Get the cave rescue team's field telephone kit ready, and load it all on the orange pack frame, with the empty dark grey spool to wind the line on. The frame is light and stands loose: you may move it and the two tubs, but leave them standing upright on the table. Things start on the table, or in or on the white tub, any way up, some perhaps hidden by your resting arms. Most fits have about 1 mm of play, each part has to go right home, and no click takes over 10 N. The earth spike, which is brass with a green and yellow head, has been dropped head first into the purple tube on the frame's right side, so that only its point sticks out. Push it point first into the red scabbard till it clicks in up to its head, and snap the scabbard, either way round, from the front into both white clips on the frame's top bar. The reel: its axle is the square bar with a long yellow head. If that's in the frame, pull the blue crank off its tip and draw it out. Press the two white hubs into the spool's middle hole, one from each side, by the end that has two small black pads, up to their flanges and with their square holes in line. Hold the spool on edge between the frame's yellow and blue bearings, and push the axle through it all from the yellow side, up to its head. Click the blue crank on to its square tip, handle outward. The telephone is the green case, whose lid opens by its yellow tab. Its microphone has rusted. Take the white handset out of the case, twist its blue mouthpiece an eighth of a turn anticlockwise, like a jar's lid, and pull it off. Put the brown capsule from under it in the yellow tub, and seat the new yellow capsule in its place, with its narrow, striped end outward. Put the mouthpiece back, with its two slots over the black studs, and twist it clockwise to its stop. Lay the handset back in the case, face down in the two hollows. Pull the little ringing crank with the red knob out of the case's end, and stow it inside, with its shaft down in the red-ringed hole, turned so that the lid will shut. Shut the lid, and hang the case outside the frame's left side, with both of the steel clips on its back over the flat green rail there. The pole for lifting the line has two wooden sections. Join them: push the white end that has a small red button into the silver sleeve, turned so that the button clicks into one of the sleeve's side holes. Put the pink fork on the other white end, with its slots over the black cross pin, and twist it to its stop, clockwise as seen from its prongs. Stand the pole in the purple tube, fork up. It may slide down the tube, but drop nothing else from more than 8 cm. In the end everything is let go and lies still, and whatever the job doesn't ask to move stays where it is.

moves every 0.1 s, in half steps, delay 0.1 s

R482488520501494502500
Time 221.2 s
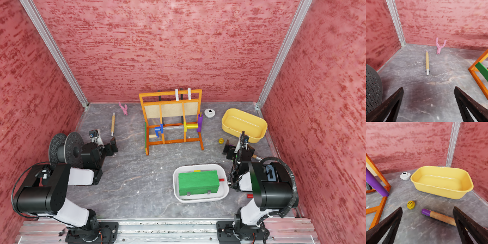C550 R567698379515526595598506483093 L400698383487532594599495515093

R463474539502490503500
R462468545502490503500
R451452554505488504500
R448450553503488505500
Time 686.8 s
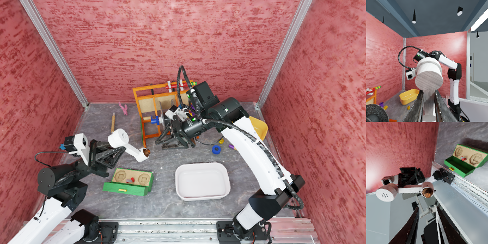C550 R480624327414545475545589506031 L458613321586455523525497403018

R466528498496506500500
R471526511496508498500
R475528517498510497500
R477528516497510495500
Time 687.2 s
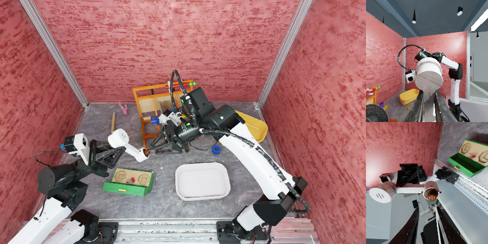C550 R475624323413542473542591507031 L458613321586455523525497403018

R480530513497510495500
R481530511499508494500
R481528511499508494500
R481526511499508494500
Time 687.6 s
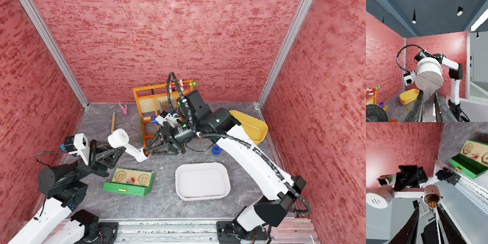C550 R472626323413541473541591506031 L458613321586455523525497403018

R484528512498508492500
R487528513498508492500
R489528513499506494500
R488528512499506494500
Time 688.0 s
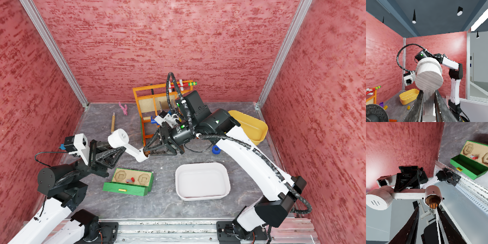C550 R472626323413542475542591506031 L458613321586455523525497403018

R488528512499506494500
R489528513499506494500
R488528512499504494500
R488528512496504493500
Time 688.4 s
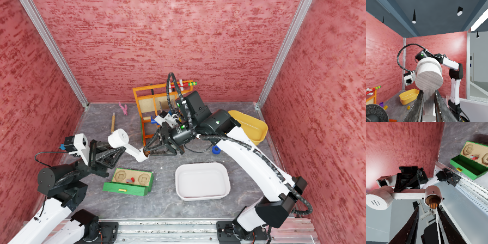C550 R472626323412541475541591506031 L458613321586455523525497403018

R488528512498504492500
R488528512498504492500
R488528512496504493500
R488528512496504493500
R488528512498504492500
R488528512498504492500
R484536517496506490500
R482544520495508489500
R481548523495508489500
R480548521495508489500
R480546521495508489500
R480546521496506490500
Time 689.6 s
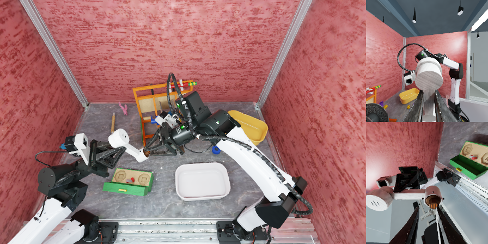C550 R472626323412542476542591505031 L458613321587456524525497403018

R484534517498504492500
R490524511500502496500 L499496498
R488524512 L499496498
R488524512
R488524512
R488524512
R488524512
R488524512
R488524512
R490522511 L499496498
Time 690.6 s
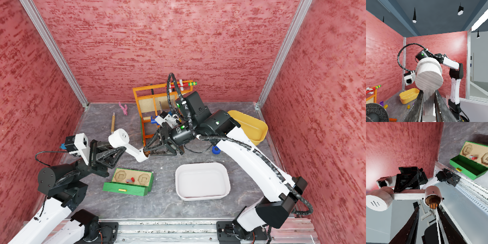C550 R471626323412542476542591505031 L458613321587456524525497403018

R489522509 L499496498
R489522509 L501496497
R491522508 L500496496
R491522508 L500496496
R491522508 L500496496
R491522508 L500496496
R491522508 L500496496
R491522508 L500496496
R491522508 L500496496
R491522508 L500496496
R487528510499502494500 L500496496
R485532514498502492500 L500496496
R483536515496502490500 L500496496
R483536515496502490500 L500496496
R483536515496502490500 L500496496
R487528510498502492500 L500496496
R491520508499502494500 L500496496
R491520508 L500496496
R491520508 L500496496
R491520508 L500496496
R491520508 L500496496
R491520508 L500496496
R491520508 L500496496
R491520508 L500496496
R491520508 L500496496
R491520508 L500496496
R491520508 L500496496
R491520508 L500496496
R491520508 L500496496
R491520508 L500496496
R491520508497502495476 L500496496
R491520508497502495476 L500496496
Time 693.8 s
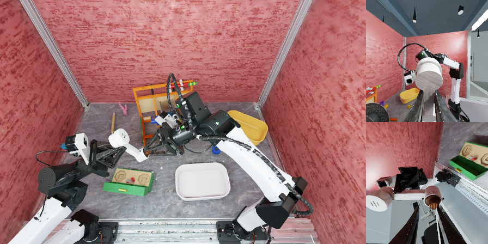C550 R472627323413542477543590505025 L458613321587456524525497403018

R488516507499500498488
R488514507
R488514507
R490514506
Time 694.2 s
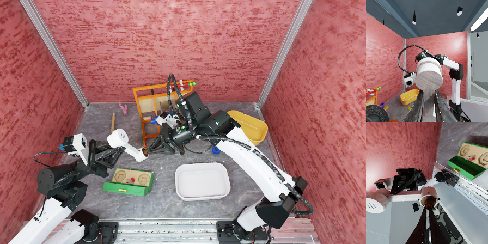C550 R472627324413543477543590504005 L458613321586455523525498403018

R490514506
R490514506
R490514506
R490514506
R490514506
R490514506
R490514506
R490514506
R490514506
R490514506
R490514506 L503502501
R490514506
R490514506
R490514506
R490514506 L503502501
R496510509
R504506510 L503502501
R510504513 L503502501
R517500513 L503502501
R526496515
R532490513
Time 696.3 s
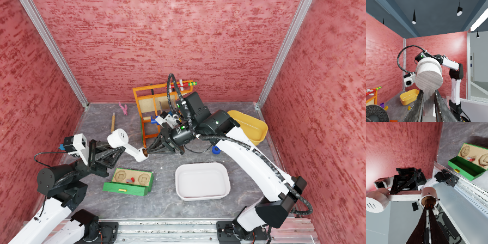C550 R472628324413543476543590506004 L458613321586455523525498403018

R536484509
R536478501 L499502503
R535478495 L499502503
R533480496493498500500 L499502503
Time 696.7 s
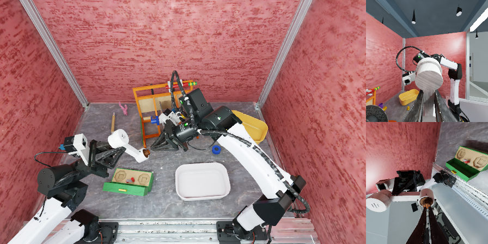C550 R475627327413544478544590506004 L458613320586455523524498403018

R531482497493498500500 L499502503
R532482499493500500500 L499502503
R527486495493500500500 L499502503
R522486494493500500500
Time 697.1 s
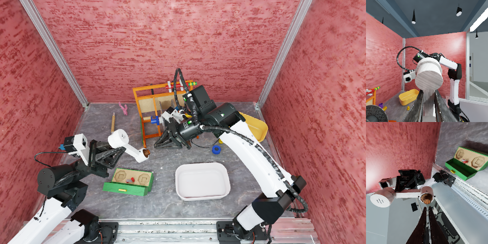C550 R477626327413545477544589507004 L458613320586455523524498403018

R516486492494500501500
R515486493494500501500
R516486495494500501500
R516486495494500501500
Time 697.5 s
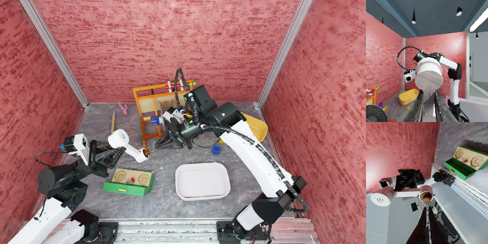C550 R478626327414545477545589507004 L458613321586455523524497403018

R516486495494500501500
R516486495494500501500
R514486496494500501500
R514488496492500502500
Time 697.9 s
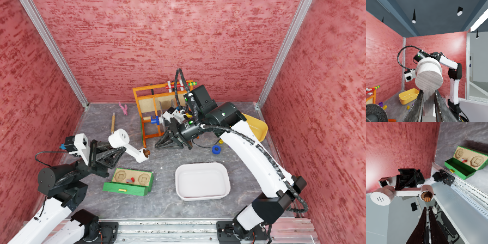C550 R478626327414545477545589507004 L458613321587455523524497403018

R514486496492500502500
R514488496494500501500
R514488496494502501500
R515488498494502501500
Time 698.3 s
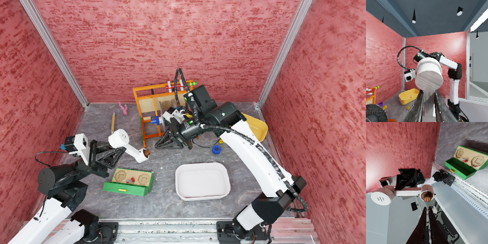C550 R478626327414545477544589507004 L458613321587455523524497403018

R508494498496500500528 L509494504
R500500500500500500528 L521488508
R500500500500500500515 L526484512
R502500503 L524486520
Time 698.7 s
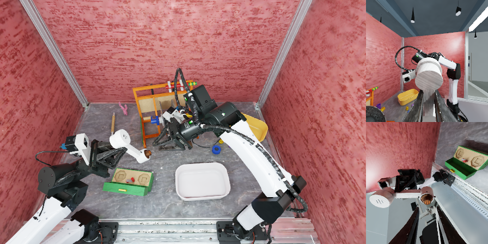C550 R478626327414545477544589508031 L460612320587456521522498402018

R505502504 L519492523497492499490
R507502503 L511494522499492498490
R507502503 L510492517499492498490
R507502503 L510490517501492497490
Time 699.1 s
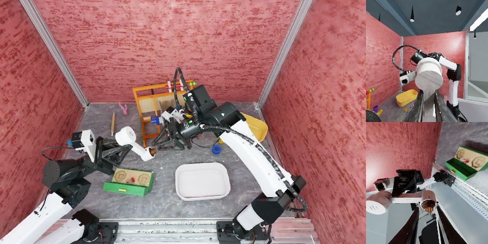C550 R477626327413544477544590508031 L463611321588456521522497402018

R507502503 L514488515501494497490
R507502503 L512488516502494499490
R507502503 L508492514502494499490
R507502503 L504492510502494499490
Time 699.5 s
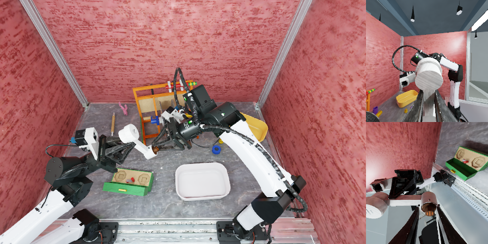C550 R477626327413544477544590508031 L465610323587456521522497403018

R507502500 L501494506
R506502499 L499494506
R506502499 L499494506
R506502499 L499492506
